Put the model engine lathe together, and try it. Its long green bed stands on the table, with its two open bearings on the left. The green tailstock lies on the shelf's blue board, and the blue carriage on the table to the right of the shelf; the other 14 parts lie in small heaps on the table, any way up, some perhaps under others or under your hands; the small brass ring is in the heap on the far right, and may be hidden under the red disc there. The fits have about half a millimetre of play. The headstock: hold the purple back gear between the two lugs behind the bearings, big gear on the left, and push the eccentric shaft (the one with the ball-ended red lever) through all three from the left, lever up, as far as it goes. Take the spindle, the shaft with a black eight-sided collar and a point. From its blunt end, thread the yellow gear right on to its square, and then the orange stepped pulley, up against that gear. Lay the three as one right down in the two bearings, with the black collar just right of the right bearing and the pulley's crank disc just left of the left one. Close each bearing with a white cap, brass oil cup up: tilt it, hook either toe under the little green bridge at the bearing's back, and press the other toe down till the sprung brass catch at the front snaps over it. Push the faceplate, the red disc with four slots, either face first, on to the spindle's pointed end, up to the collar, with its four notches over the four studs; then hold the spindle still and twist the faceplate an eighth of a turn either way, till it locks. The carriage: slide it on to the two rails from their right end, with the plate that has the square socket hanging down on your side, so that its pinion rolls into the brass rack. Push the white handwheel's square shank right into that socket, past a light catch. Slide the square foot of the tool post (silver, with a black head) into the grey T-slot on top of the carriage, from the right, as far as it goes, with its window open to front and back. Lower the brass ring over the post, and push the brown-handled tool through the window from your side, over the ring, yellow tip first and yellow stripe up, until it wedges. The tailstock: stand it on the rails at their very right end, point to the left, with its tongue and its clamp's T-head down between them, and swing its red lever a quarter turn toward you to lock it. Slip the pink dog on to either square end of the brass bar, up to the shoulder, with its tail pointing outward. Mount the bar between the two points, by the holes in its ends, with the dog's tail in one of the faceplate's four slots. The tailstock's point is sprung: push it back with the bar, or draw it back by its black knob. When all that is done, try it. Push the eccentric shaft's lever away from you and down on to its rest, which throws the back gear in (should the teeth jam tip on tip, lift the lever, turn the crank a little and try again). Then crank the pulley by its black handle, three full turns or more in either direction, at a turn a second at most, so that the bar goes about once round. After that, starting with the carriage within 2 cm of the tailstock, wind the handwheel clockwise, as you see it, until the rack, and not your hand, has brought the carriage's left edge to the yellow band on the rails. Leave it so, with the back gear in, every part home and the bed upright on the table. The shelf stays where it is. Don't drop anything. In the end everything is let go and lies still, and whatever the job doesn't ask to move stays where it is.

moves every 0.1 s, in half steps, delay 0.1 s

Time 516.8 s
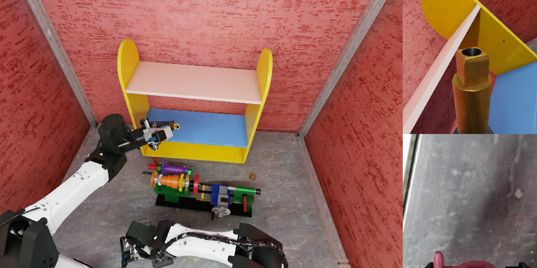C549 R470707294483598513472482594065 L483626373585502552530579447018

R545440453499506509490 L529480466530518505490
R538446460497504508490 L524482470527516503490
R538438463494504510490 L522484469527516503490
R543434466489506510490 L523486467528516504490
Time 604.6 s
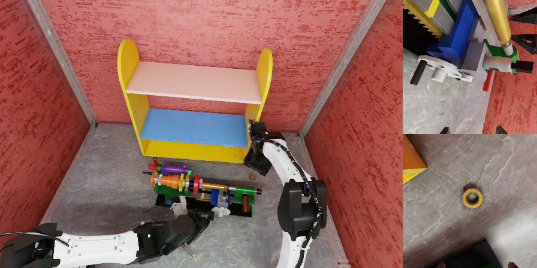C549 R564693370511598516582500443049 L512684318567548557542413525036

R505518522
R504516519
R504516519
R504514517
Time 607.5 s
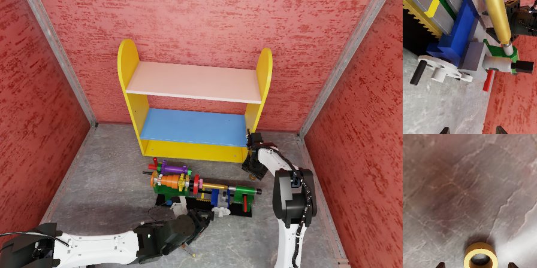C549 R567716379513597519580501440049 L512684318567548557542413525036

R501526491
R501524491
R501524491
R501524491
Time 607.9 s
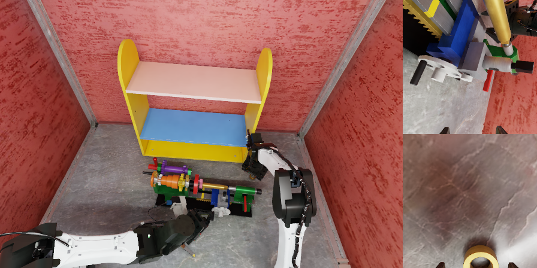C549 R567716379513597520580501440049 L512684318567548557542413525036

R501520491
R501512491
R502500494
R500498496
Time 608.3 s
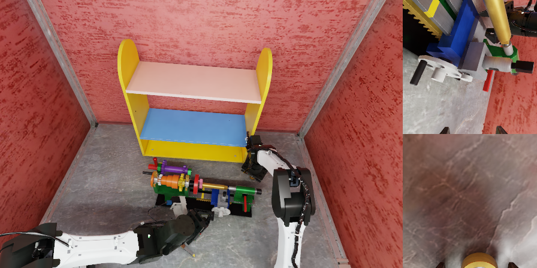C549 R567719378513597518580501440049 L512684318567548557542413525036

R500498496
R500498496
R500498496
R500498496
R500498496
R500498496
R500498496
R500498496
R500500496500500500460
R500500496499500502460
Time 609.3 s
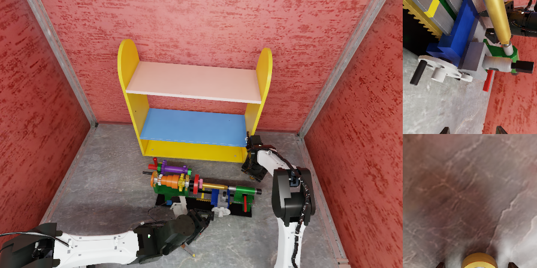C549 R568719378514597518579500439031 L512684318567548557542413525036

R497500498499498502469
R497500498499498502472
R497500498499498502472
R497500498499498502472
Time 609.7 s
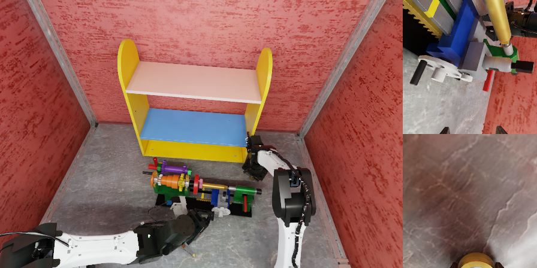C549 R568719378513597518579501439029 L512684318567548557542413525036

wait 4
R499492487493500500490 L491524492499504513500
R500486474488500500490 L480546483497510527500
R501462477490502501490 L452544490498514539500
R499440483493502500490 L429534500498516544500
R499438497 L433518504498512537500
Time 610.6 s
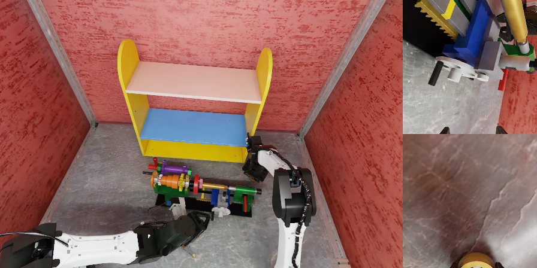C549 R568719373513599511579496439029 L508688317562557554555419522036

R491422499504502500490 L425500514500510533500
R482410495508500498490 L422498514500512533500
R475398487510498499490 L413490520500512533500
R467392481511494498490 L412482522501512532500
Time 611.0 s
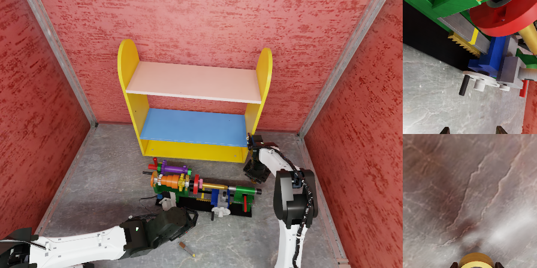C549 R568712369513599507579494439029 L495686321554565554566428520036

R459392476511490498490 L418478521501514532500
R454398468508486495490 L420480517501514532500
R467424477508490495490 L444490509500512526500
R466430476508488495490 L442490508500512526500
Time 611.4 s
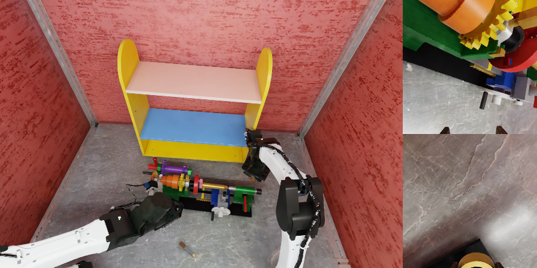C549 R561699364512599509583495444029 L483682326547570555575436517036

R460428477509486497490 L439488513500512526500
R450420470509482497490 L426478523502510527500
R458428480511484498490 L443478515501510520500
R456430479511482498490 L445478512503512521500
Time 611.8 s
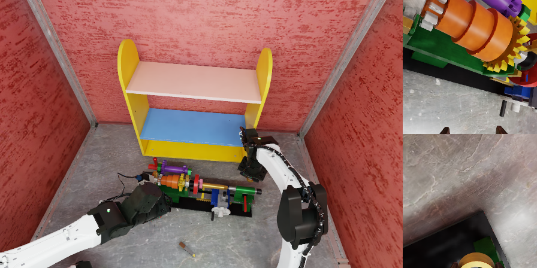C549 R555691359511599511587496450029 L473679330539574555583445514036

R452430479510480499490 L438482515501512524500
R438424474512476500490 L427476525503510525500
R448430485513480501490 L446478518501510520500
R450422485517480504490 L445480515503512521500
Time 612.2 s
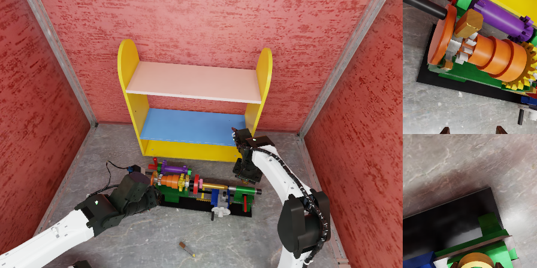C549 R548686353510599511591495459029 L463676335532576556588455511036

R450418482518478505490 L440480516502512523500
R444410473518476505490 L426474526504510527500
R449422484518480505490 L448476519504508519500
R452426479520480506490 L449476517503510521500
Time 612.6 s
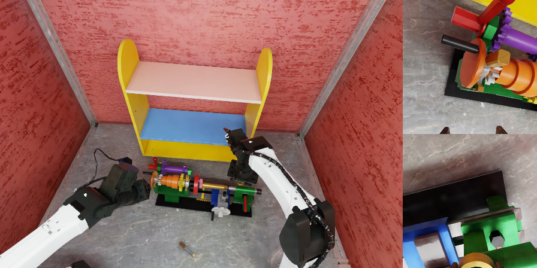C549 R541678347508599514595497469029 L453672339524578558593465509036

R455432471517480506490 L440478519502510523500
R446428458519476507490 L424472530504508527500
R457442467516482505490 L447480520504508519500
R457464477514484504490 L454486520500504514500
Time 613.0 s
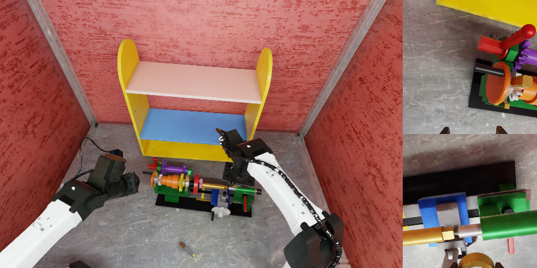C549 R535671342504598519597501478029 L444668343517578560596474507036

R459486486511486502490 L457488520499498509500
R454496490509486501490 L453482525501492506500
R454492494511488502490 L459482523502492504500
R460486503514490504490 L468486520501494503500
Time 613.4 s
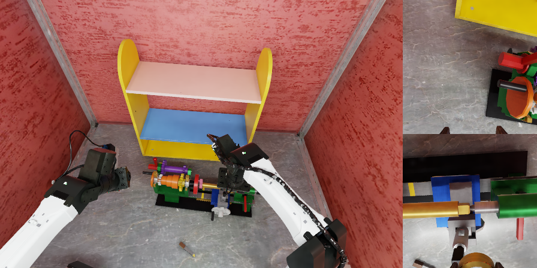C549 R529671336503598518599500487029 L435666347510578562597479509036

R470484509514494504490 L479490515
R480492509512498503490 L490494508
R486494510512500503490 L496498502
R487498509511500502490
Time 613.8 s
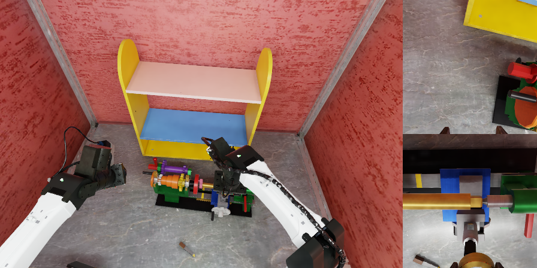C549 R528673335503598517599499489029 L433665348508577563598481511036

R487494509511500502490
R486492510512500503490
R489496510512500503490
R489498510511500502490
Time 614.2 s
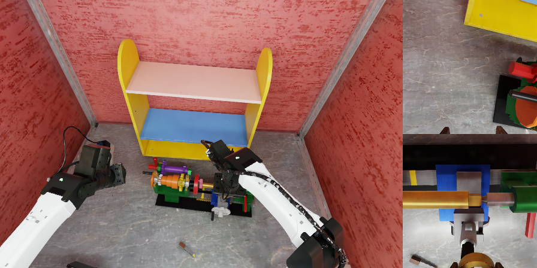C549 R528674334503598517599499489029 L433665349509578562597480511036

R489496510509500501490
R489496510507500500490
R489496510507500500490
R489496510507500500490
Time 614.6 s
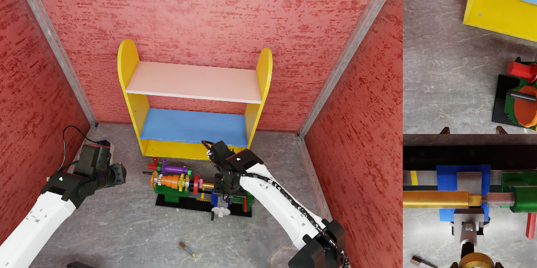C549 R528674334502598518599500489029 L433665349509578562597480511036

R489496510507500500490
R489496510507500500490
R494498510
R498498511
R501498510
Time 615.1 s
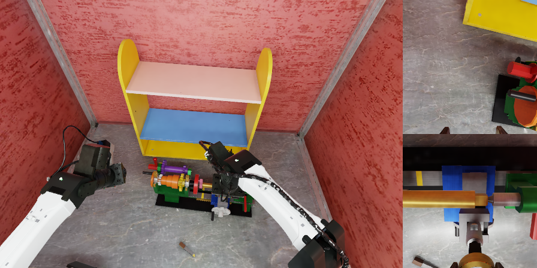C549 R526674334502598520599500490029 L433665349509578562597480511036

R500498507
R502498504
hold
hold
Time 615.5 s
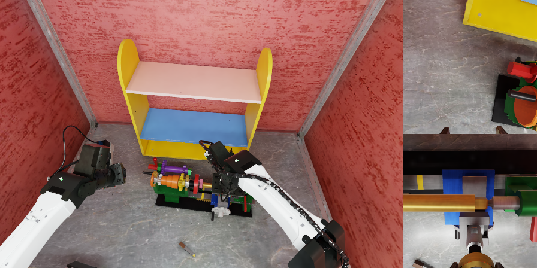C549 R526674335502598521599500490029 L433665349509578562597480511036

hold
R502500504
R503502507
R501502506
hold
R501508503
R501516503
